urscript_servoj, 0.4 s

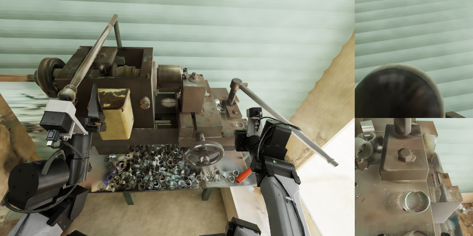R joints -22 49 42 -19 -12 -11, 305 -307 244, 88 -11 -45, -9 -99 6, 48. L joints -25 40 33 49 -12 22, 241 158 489, 75 -12 65, -3 -99 -16, 43. Camera -80 -4 716, 70 -10 -71, -9 -99 5
servoj([-0.3760, 0.8589, 0.7247, -0.3399, -0.2110, -0.1958]) # right
rq_move(121) # right
servoj([-0.4403, 0.6983, 0.5797, 0.8636, -0.2107, 0.3795]) # left
rq_move(137) # left

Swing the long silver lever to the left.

servoj([-0.3716, 0.8607, 0.6890, -0.3175, -0.1818, -0.2084]) # right
rq_move(195) # right
servoj([-0.4034, 0.7309, 0.6516, 0.8883, -0.1495, 0.3633]) # left
rq_move(194) # left
